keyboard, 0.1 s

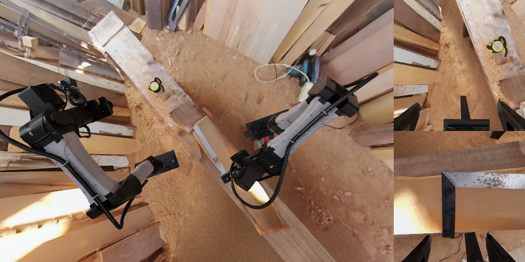R 109 755 -84, -24 96 -15, -54 0 84, 64. L -421 555 138, -14 90 41, 94 -1 34, 92. Camera 850, -10 99 10, 99 10 0

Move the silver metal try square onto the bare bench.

R> f1 s3 x1
